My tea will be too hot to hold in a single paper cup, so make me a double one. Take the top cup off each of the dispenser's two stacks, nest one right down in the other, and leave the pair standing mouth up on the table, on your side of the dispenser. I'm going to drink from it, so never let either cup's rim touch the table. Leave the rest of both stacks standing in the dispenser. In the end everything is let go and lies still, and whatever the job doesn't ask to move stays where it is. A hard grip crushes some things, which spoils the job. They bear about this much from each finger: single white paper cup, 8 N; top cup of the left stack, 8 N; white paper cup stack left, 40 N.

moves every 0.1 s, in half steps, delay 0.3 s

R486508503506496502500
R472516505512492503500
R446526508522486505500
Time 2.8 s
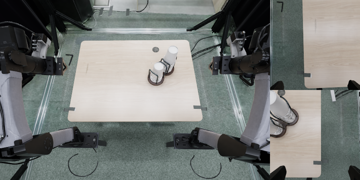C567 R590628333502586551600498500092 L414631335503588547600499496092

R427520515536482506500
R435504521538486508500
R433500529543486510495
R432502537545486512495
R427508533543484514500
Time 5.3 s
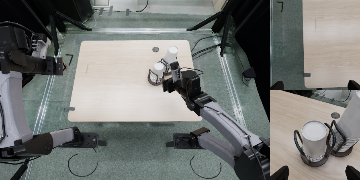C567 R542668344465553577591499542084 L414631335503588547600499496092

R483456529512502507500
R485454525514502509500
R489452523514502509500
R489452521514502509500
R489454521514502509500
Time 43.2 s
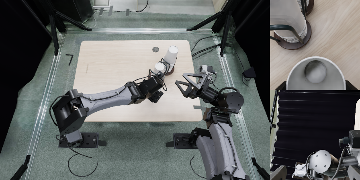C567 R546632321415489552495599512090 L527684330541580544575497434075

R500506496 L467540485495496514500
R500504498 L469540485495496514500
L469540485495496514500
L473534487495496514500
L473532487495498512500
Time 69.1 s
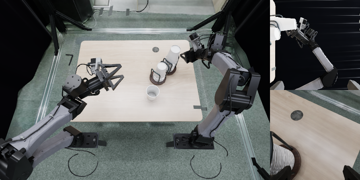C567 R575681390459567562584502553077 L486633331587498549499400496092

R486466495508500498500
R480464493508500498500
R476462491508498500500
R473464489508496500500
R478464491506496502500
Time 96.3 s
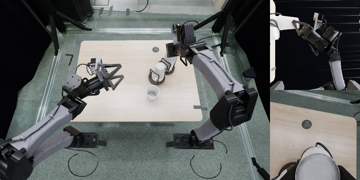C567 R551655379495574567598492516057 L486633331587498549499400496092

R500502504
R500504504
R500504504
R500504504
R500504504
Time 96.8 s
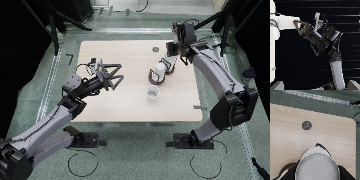C567 R551654380495573568598491516057 L486633331587498549499400496092

R500504504
R500504504
R500504504
R500504504
R500504504
R500504504
R500504504
R500504504
R500504504
R500504504
R500504504
R500504504
R500502504
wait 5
R500484498
R500472496
R502452492
R503442486
R505432478494500498500
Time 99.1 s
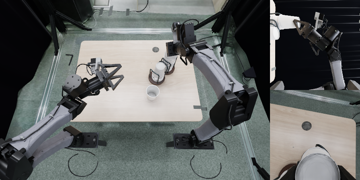C567 R550653381495573568598491516057 L486633331587498549499400496092

R507430472490500496500
R506430452484500503500
R503432432480500507500
R488466420477500523500
R472496417474500537500
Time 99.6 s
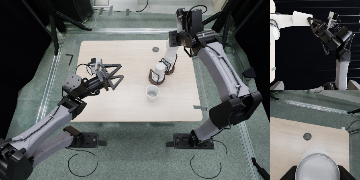C567 R550632382494567574599492515057 L486633331587498549499400496092

R456520416472498549500
R448516416477498559500
R444512418479500563500
R441504427485500567500
R437498439489500569500
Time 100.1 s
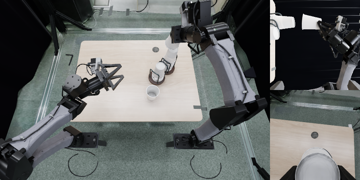C567 R548627375485570570599506514057 L486633331587498549499400496092

R435496443491500568500
R434490447493500568500
R432486449495500570500
R432484447495500570500
R432482449495498570500
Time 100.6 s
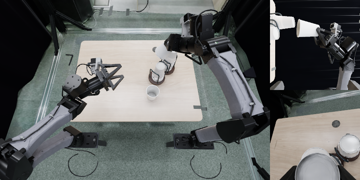C567 R540631365464567565591540509057 L486633331587498549499400496092

R434480449495498570500
R434480449495498570500
R436480449495498570500
R436476449497498570500
R440474451497498570500
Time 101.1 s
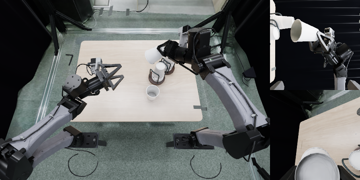C567 R529635358443551564569572504057 L486633331587498549499400496092

R442472451497498570500
R458468462500498554500
R462466464500498550500
R468464465502498548500
R470474461500498546500
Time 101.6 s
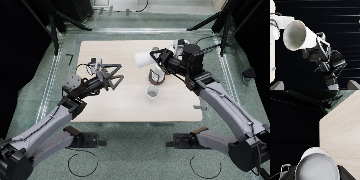C567 R520637352432534565544590499057 L486633331587498549499400496092

R481478469500498534500
R485478473501498530500
R489478474501500528500
R487488473499500528500
R489490470497500526500
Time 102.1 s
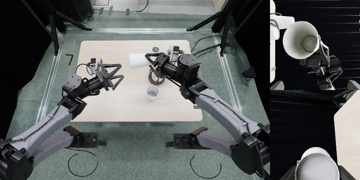C567 R513636348425518564523597498057 L486633331587498549499400496092

R489490472499500526500
R491492474499500526500
R495492478499500520500
R501494484499500514500
R503496486498500510500
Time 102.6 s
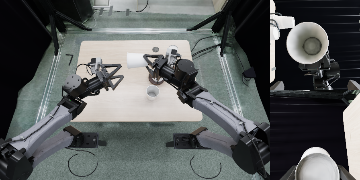C567 R510635345424508564509600498057 L486633331587498549499400496092

R503502486498500506500
R501506484
R501504486
R501496488
R504492494
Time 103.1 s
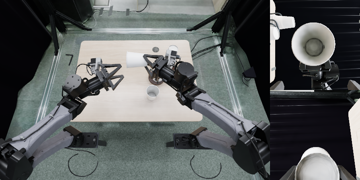C567 R510635345424505565504600498057 L486633331587498549499400496092

R502494496
hold
hold
R498504500
hold
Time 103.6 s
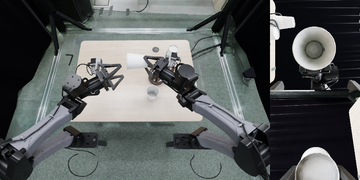C567 R510633343424503565502600498057 L486633331587498549499400496092

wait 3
R500504500
hold
hold
L509500516
L515500529496500502500
L524498545494500502500
L526490547
L524488541498500500500
L515490525
L513486521
L513488521500500500500
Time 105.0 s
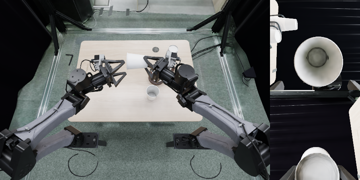C567 R510634343424503565502600498057 L490635338587502549502400500092

L515492525
L513492525
L511496524
L513496523
L511496522
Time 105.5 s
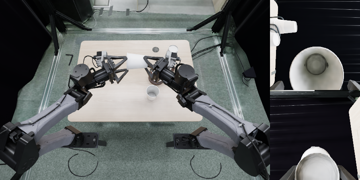C567 R510634343424503565502600498057 L492634341587502549502400500092

L509496516
L505494512
L504492510
L504490510
L504492510
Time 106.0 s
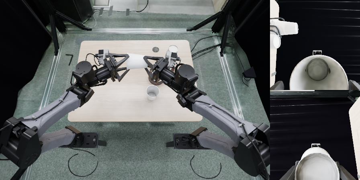C567 R510634343424503565502600498057 L493634343587503549503400502092

L504490510
L502492506
L500494504
L500494502
hold
hold
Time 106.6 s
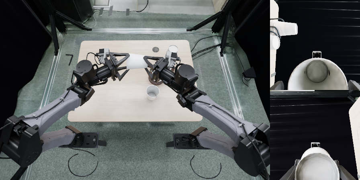C567 R510634343424503565502600498057 L494634344587503549503400501092

hold
hold
hold
L500502500498500500481
L500502500498500500481
L500502500498500500490
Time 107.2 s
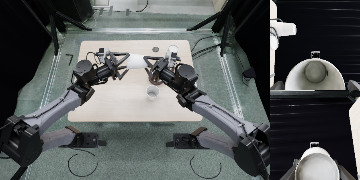C567 R510634343424503565503600498057 L494633344587502549502400500092

hold
hold
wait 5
R500502500498500500524
R500502500498500500524
R500500500500500500513
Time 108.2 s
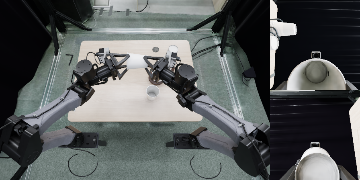C567 R510633343424503565502600498057 L494633344587502549502400501076

R500496502
R500494502
R500494500
R506494498 L484502497502500504500
R512494495 L470502495502502506500
R524494489502500502508 L475508487509504520500
R533492484502500502508 L493514472517510531500
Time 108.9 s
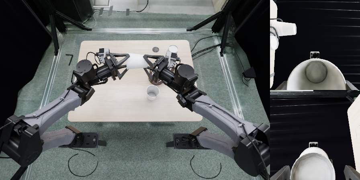C567 R510635343424505565503600497080 L494633345587502549502400501076

R547486484502502502508 L516520461524516541500
R553486486502502502500 L526526459526518549500
R560490489500504500500 L530532457526518553500
R564494491498506500500 L532536452529518555500
R566496495498508500500 L526540457529514555500
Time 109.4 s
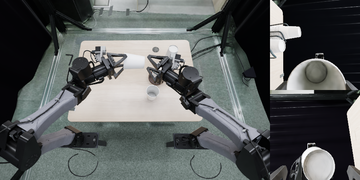C567 R515634342426503567503600498090 L491634344587509549514401494076

R568496495498508500500 L522542461529512557500
R566496497496510500500 L518540463529512557500
R566496499496510500500 L516540465531512557500
R564494499496510500500 L517542467531510559500
R566498499496510500500 L517550467529510559500
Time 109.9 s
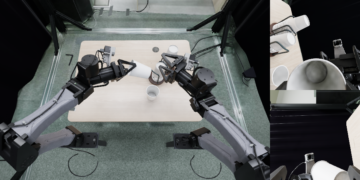C567 R530631342432502574502600499091 L498637337587527541539412475076

R564496499496510500500 L517552471529510561500
R564494497496508500500 L515558475527508563500
R562494497496508500500 L513560477527508563500
R562490497496508500500 L511558475527508563500
R560484497498508500500 L509556476529508563500
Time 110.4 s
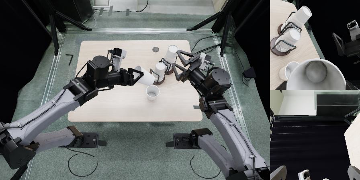C567 R547629344443502582501600498091 L504639330579545541560435453076

R560478497502508502500 L509554476529508563500
R560470497504508502500 L509558480527508563500
R558462497506508500500 L509562484525508563500
R536462494506502500500 L500554492518504551500
R524462495506500500500 L496558500512502542500
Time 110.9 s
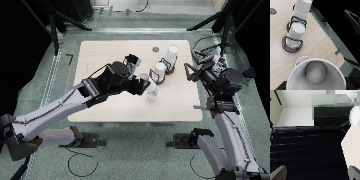C567 R562631346454505588501600494091 L511644324567560544571465439076

R514466495506498500500 L494558506506500534500
R518468495 L502556506503502528500
R516468497506500500500 L506552500501502526500
R512468497 L504546498501502522500
R508470498 L504538496501502520500
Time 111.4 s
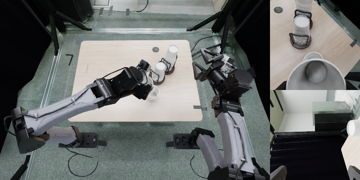C567 R568629346458505591500600495091 L513650324556568547575483436076

R510470498 L502536498501502518500
R510470500504498500500 L502536496501502518500
R510470500 L502538496501502518500
R508472500504498500500 L500536494501502518500
R506476500 L498532494501502516500
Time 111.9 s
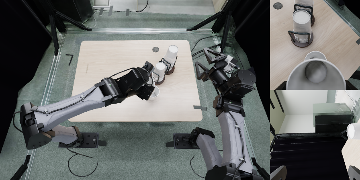C567 R571629346459504591500600495091 L515655325551572547576488436076

R502476500 L496526492501502516500
R500476500 L494522492501502514500
R500476500 L494522492501502514500
R500476500 L494524492501502514500
R500480500 L494524492501502514500
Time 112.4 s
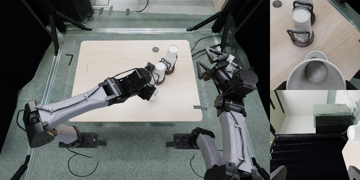C567 R572628346460504592500600496091 L516656325550573547576489436076

R500490498 L494522494501502512500
L494514496500502508500
L496506498
hold
hold
